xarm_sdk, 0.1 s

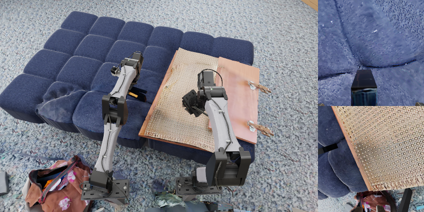R 304 -163 220, 37 29 -88, -67 -57 -47, 15. L 550 134 73, 26 32 -91, 87 -50 7, 91. Camera -156 -9 963, 53 -4 -85, -4 -100 1
right.set_servo_cartesian([303.7, -162.5, 220.2, -151.8, -1.1, -50.0])
right.set_gripper_position(139)
left.set_servo_cartesian([549.5, 134.2, 73.0, 175.4, -24.1, 62.1])
left.set_gripper_position(837)

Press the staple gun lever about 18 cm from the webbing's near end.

right.set_servo_cartesian([303.7, -162.7, 220.3, -151.7, -1.1, -50.0])
right.set_gripper_position(141)
left.set_servo_cartesian([531.7, 124.5, 107.8, 175.1, -24.5, 62.3])
left.set_gripper_position(847)
